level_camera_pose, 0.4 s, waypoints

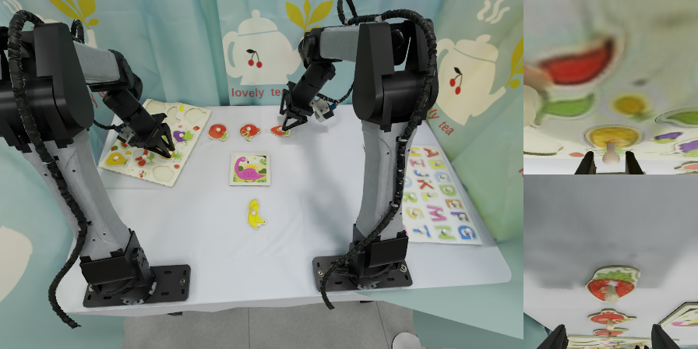R 79 532 530, -41 91 -4, 6 -1 -100, 62. L -238 556 426, 39 91 -11, 25 1 97, 23. Camera 580, 2 84 54, 100 -3 0
R520633382459591496506499400062 L441639357539591489525501597023

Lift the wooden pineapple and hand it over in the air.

R520633382459591496505498400062 L441639357539591489525501597002
